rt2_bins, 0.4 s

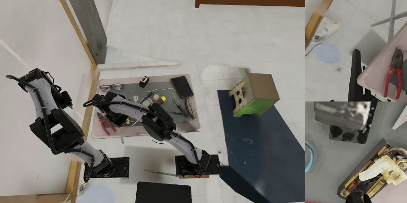R 239 183 30, -1 0 -100, -59 -81 1, 9. L 263 417 167, -1 0 -100, 58 -81 0, 35. Camera -91 -8 883, 47 0 -88, -3 -100 -2

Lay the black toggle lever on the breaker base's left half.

0 128 128 128 128 128 128 248 128 128 128 128 128 128 156
